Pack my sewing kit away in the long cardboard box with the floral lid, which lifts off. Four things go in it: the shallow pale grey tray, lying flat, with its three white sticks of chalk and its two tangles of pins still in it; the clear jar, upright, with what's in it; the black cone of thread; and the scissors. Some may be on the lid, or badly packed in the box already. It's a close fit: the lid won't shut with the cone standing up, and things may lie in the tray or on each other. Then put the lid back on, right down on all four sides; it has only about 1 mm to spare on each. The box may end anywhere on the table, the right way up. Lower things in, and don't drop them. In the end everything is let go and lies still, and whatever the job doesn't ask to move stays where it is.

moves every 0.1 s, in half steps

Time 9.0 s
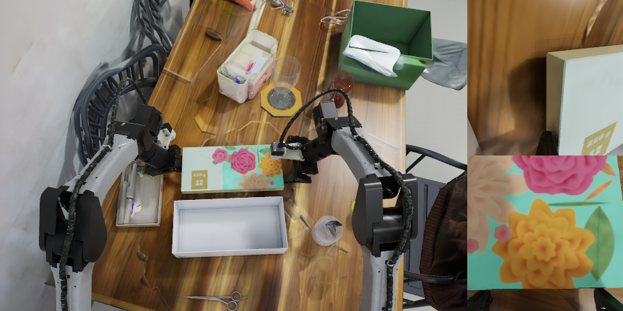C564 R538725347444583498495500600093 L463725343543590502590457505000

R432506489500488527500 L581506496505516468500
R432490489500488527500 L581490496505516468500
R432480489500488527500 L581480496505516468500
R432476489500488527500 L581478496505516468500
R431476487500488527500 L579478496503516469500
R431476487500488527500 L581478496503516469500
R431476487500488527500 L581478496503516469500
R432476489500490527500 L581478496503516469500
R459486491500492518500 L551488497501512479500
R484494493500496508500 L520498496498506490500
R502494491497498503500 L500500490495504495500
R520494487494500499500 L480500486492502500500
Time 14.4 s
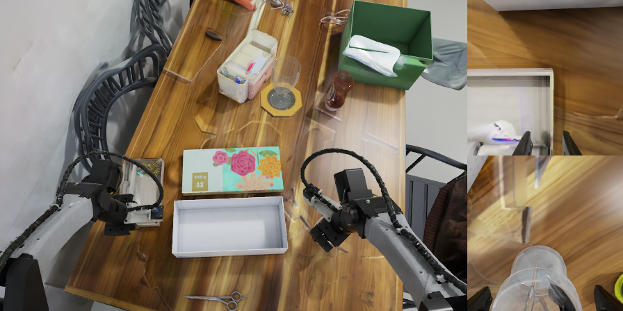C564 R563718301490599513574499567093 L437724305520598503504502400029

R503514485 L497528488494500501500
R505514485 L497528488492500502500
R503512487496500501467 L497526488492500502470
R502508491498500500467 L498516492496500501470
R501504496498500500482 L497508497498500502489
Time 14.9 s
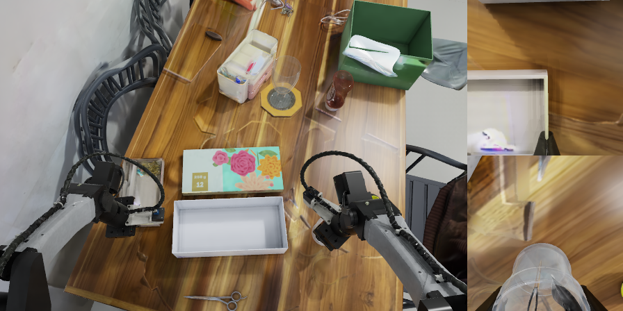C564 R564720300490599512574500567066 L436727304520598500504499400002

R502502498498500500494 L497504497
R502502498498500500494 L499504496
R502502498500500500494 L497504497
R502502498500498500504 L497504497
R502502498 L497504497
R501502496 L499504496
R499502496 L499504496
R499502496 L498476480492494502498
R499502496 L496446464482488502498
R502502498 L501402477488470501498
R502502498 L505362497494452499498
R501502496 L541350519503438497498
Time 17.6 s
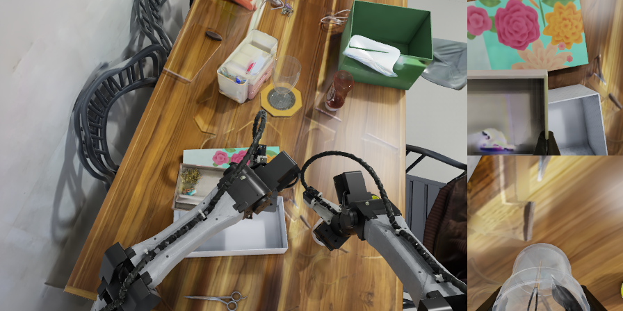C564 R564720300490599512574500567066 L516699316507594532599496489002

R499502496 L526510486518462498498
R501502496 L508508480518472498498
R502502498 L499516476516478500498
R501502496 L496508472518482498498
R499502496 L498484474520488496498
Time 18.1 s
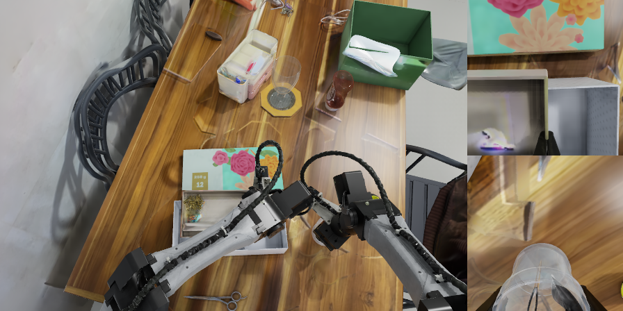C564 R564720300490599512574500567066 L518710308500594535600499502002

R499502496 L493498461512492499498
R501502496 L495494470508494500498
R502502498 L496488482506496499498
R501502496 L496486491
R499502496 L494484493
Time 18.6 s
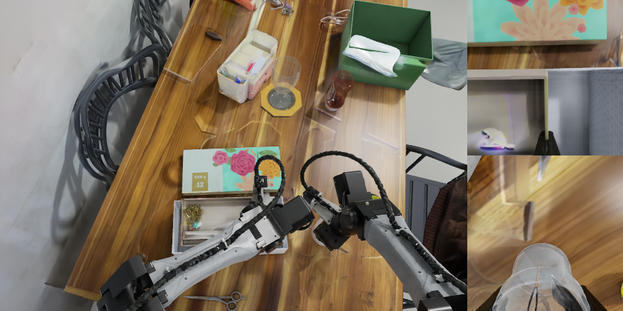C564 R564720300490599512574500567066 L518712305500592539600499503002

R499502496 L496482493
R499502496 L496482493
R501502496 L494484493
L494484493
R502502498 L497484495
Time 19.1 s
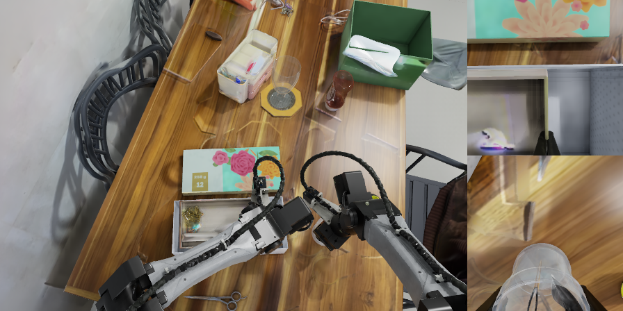C564 R564720300490599512574500567066 L517712303499593537600499504002

R499502496 L498484500
R499502496 L503482505
R499502496 L504482509506500499498
R501502496 L507482511506500499498
R501502496 L507484511506500499498
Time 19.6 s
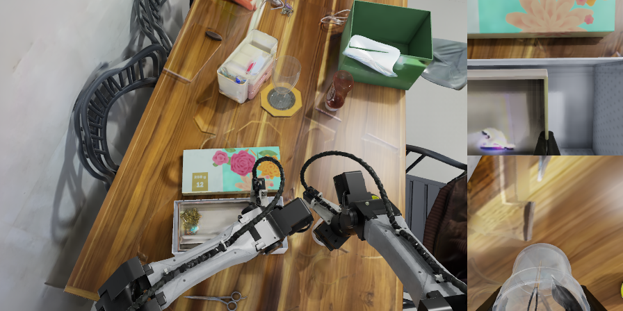C564 R564720300490599512574500567066 L517711302499593536600499505002

R501502496 L507486511506500499498
R499502496 L502494508
R499502496 L499498506
R501502496 L501498504
R502502498
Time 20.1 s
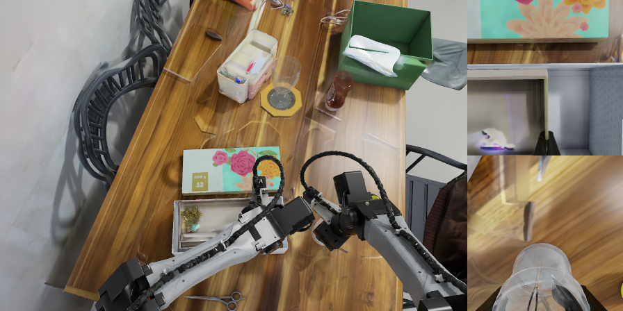C564 R564720300490599512574500567066 L517710303499592538600499505002

hold
R499502496
R499502496
R499502496
R502502498
R501502496
R501502496 L505512495500500498498
R499502496 L509520488
R499502496 L505534487491502498498
R499502496 L496550491484504500498
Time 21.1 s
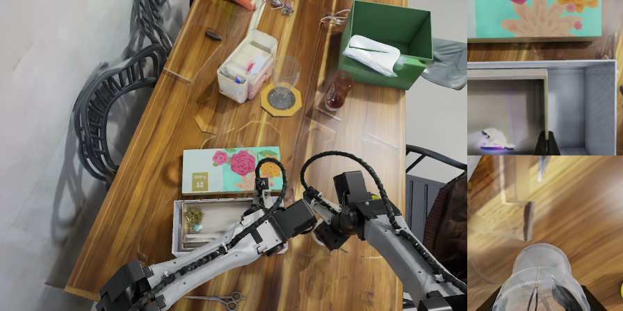C564 R564720300490599512574500567066 L519710302500592539600498504002

R501502496 L487564495473502500498
R502502498 L484576493465504500498
R502502498 L479588497463502500498
R501502496 L478602495464502502498
R499502496 L478602486470502505498
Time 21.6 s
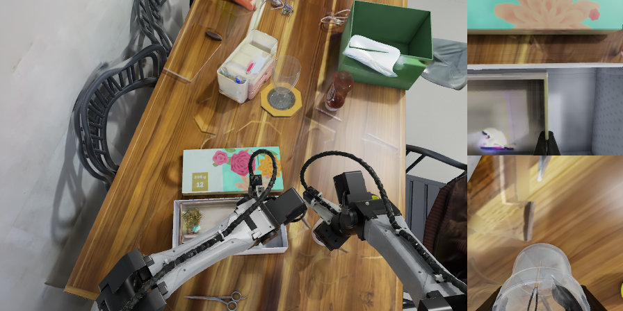C564 R564720300490599512574500567066 L516716304503596528600496505002

R499502496 L480596482479502507498
R499502496 L485578481483502508498
R502502498 L491560486487502505498
R502502498 L495550487489502505498
R501502496 L493546487489502505498
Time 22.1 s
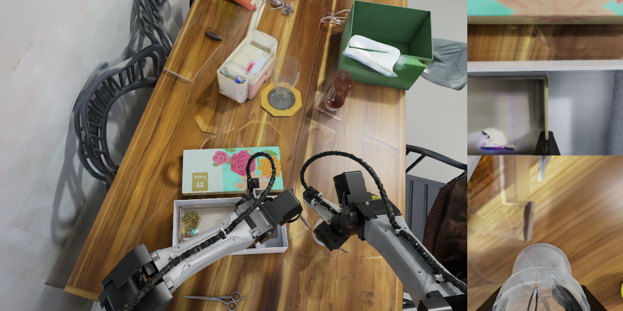C564 R564720300490599512574500567066 L515721304502597525600497505002

R499502496 L491546486487502505498
R499502496 L491546486487502505498
R499502496 L489544486489502505498
R501502496 L490532490491502504498
R501502496 L495514495
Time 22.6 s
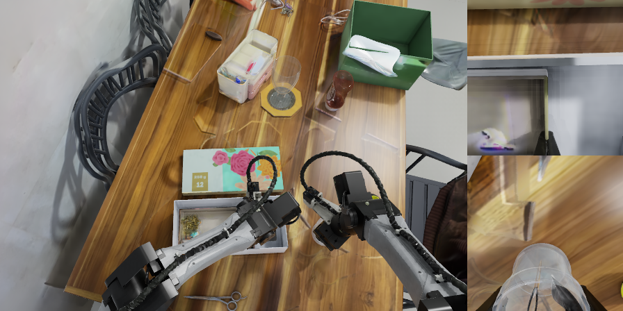C564 R564720300490599512574500567066 L515726302501598522600498504002

R501502496 L495510497
R499502496 L495510497
R501502496 L496510499
L498508498
R502502498 L498508498
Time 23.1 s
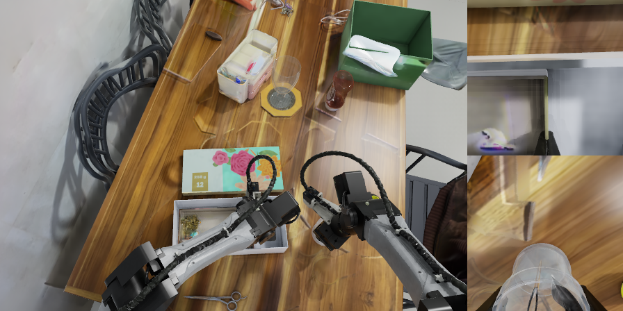C564 R564720300490599512574500567066 L514726302501598520600498504002

R499502496 L498508498
R499502496 L498508498
R499502496 L494506499501498504524
L490506500501498506524
L488476503510496506517
R502502498 L494436508519496504500
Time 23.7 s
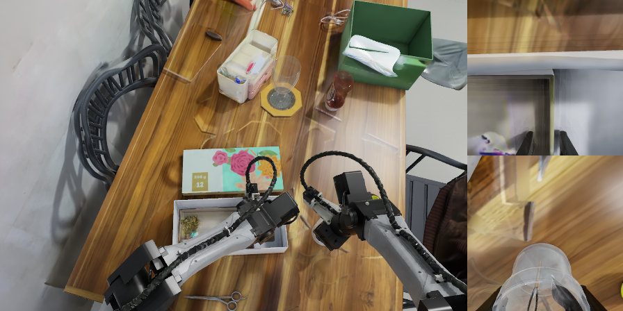C564 R564720300490599512574500567066 L513729302499598519600501504025

R502504483492500500500 L502402510529500500500
R503506469485498499500 L511370512538502495500
R498476466485494499500 L503342512537508483500
R494446462483488498500 L490328509533514474500
R470406466485472497500 L430354516518514471500
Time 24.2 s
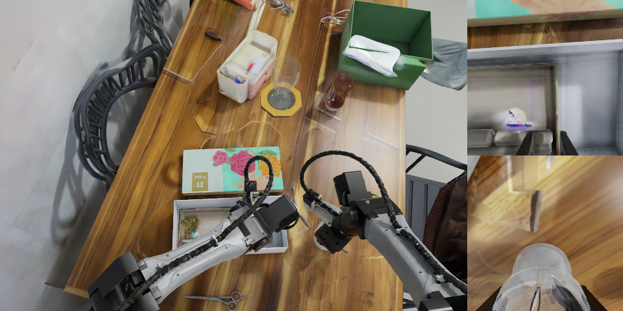C564 R564718296491599505572503569066 L510714301501596529600499499025

R445370486494458499500 L383388527504512472500
R422348507505444503500 L352418534493510471475
R416346509505440505500 L352430534489512470475
R399372508505430505500 L368432522488518466491
R381398510505422505500 L377430518490522465500
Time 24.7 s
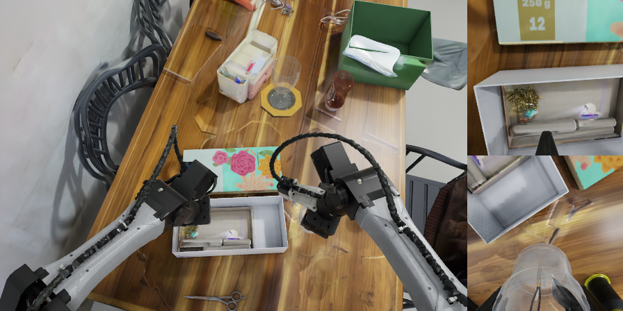C564 R546691303487599509542498591066 L475706307513597518599486503000

R365454510503418503500 L374430512490524465500
R357490512503418503500 L368434507489524468500
R395530497496436501500 L369436501487522468500
R432552489494452499500 L370434499485522469500
R467532491497474503500 L373426521493518469500
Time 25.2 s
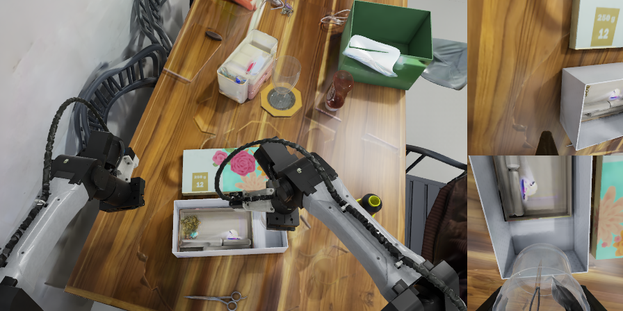C564 R525695303487599500501500600066 L442699312530595506595470505000

R483512496499486504500 L372432541497512470500
R484496500501492506500 L404466536496510474500
R485492499501494506500 L438490526493510477500
R485492497501496506500 L485492505496512482500
R487492497499496506500 L512480499501512487500
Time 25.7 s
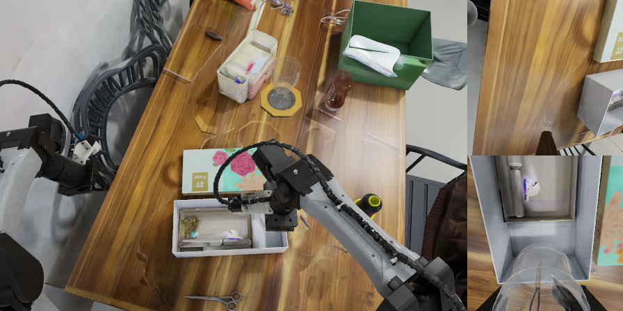C564 R525697303487599500497500600066 L422700320542591499590458509000

R489492496 L518466498506508492500
R493492497 L516462500509506496500
R496492499 L515462505510504498500
R496492501 L513464505510504498500
R498492502 L512466506510502498500
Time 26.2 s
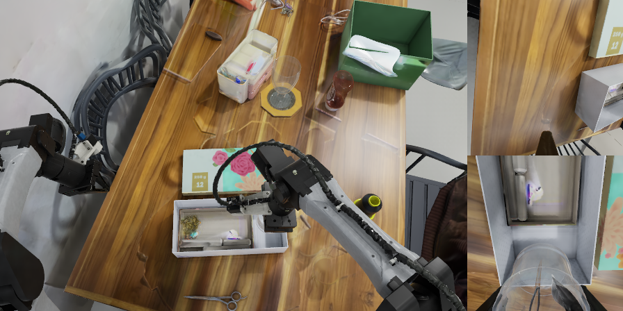C564 R523697303485599499496501600066 L423699320544590498590456507000

R498494502 L509472502508502498500
R500494502 L506478499506500499500
R500496502 L502484500
R500496500 L500492502
hold
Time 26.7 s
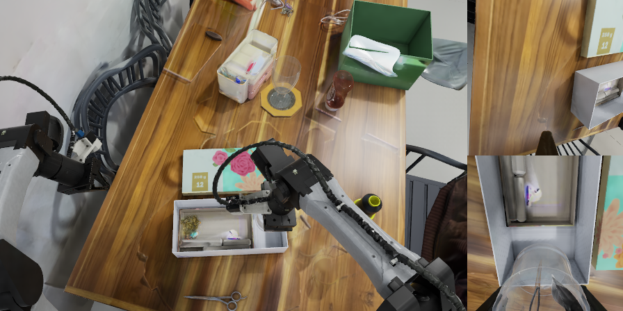C564 R523696303485599499496500600066 L424695320545589501589455505000

hold
hold
L498504500
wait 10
R498522509504498501500
R494542518509498504500
R502564518507498503500
R512574516507498503500
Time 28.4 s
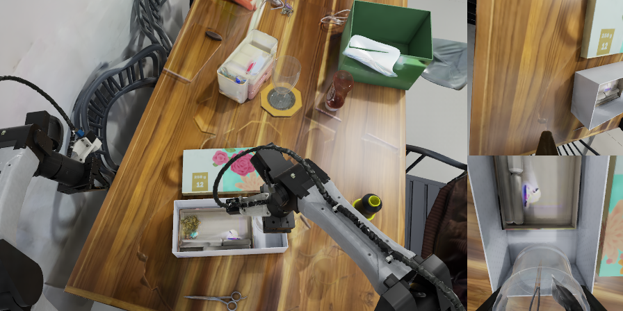C564 R523702303484599500495499600066 L424695320545589501589455504000

R514574515504500501500
R511578514
R503572514
R496572509502502500500
R499566504498502498500
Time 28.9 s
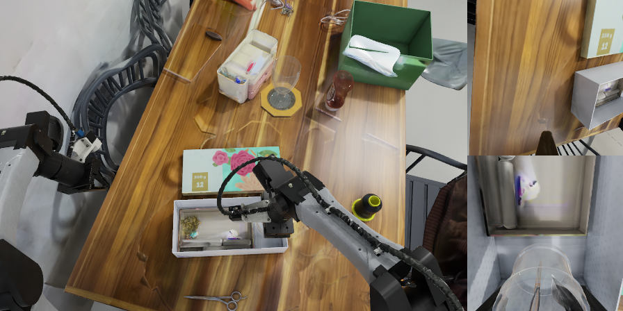C564 R524713304483599501494498600066 L424695320545589501589455505000

R506562501495502497500
R508546498495502495500
R508534498
R508526498
R508524498
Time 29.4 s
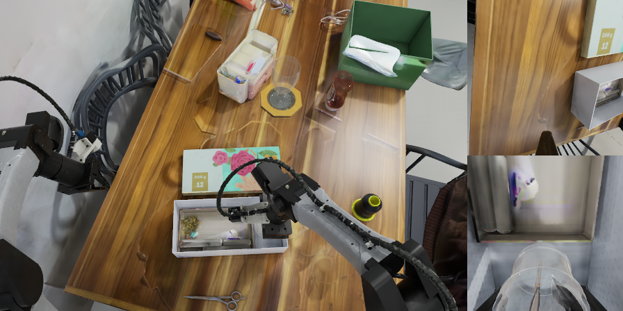C564 R524716304484599501494498600066 L424695320545589501589455505000

R508524498
R507524496
R509522496
R507516496
R506506501
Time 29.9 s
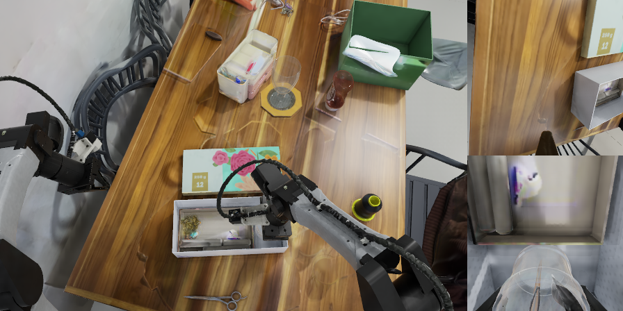C564 R524719303485599499494500600066 L424695320545589501589455505000

R502502502
hold
R508502492497500497517
R514502482492500494517
R514474478490502494511
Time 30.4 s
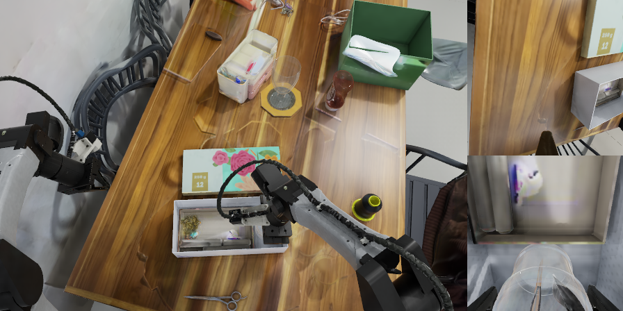C564 R525719302486599498495501600081 L424695320545589501589455505000

R511446477489502496500
R482398504499508515500
R453356535514512534500
R484350565526534560500
R531360583532554577500
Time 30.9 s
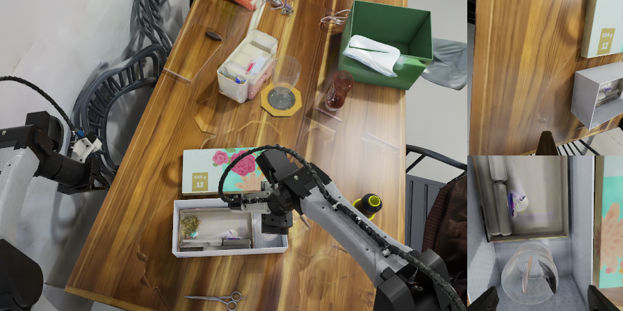C564 R524703308472596506506496600082 L424695320545589501589455505000

R592398600534568585500
R610424615538572588500
R617442607544566586500
R619442600552562585500
R627448553554552576500
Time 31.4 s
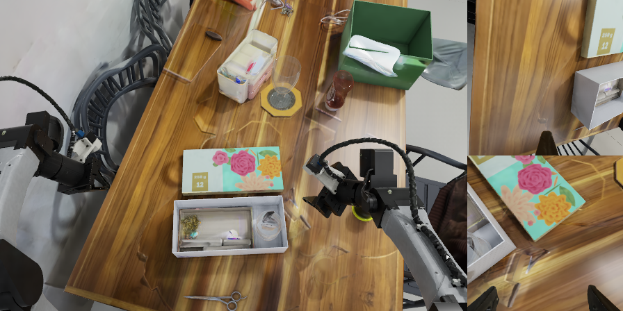C564 R556700323448573545561496579082 L424695320545589501589455505000

R630452514556544565500
R621460464556532549500
R611464436555522537500
R627450436564524518500
R650436448571530504500
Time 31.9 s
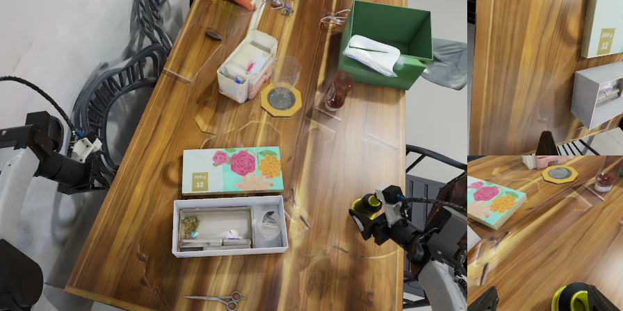C564 R587703312455545577587502550082 L424695320545589501589455505000

R609480457555528506500
R555530461534518513500
R503532479521502512500
R497500497517496504500
R507460513523494491500
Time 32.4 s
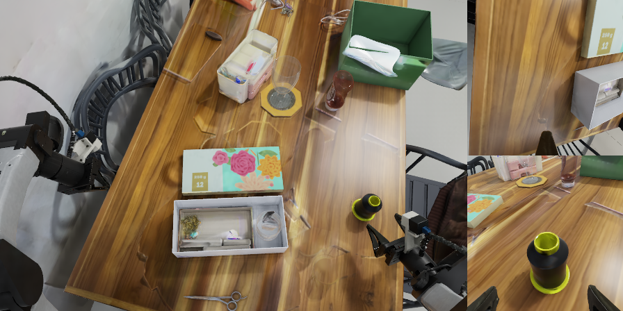C564 R597711304464532588593506536082 L424695320545589501589455505000

R507460513520494489500
R504468509515494493500
R504470507513494495500
R501476506511496495500
R503480505507498496500
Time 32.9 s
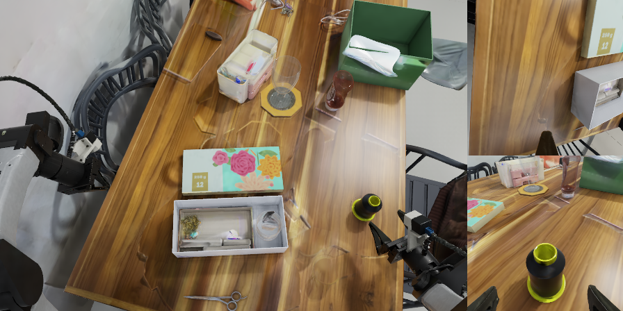C564 R597708305463528589592501538082 L424695320545589501589455505000

R503488503
R502494502
hold
hold
R500504498
R500504498
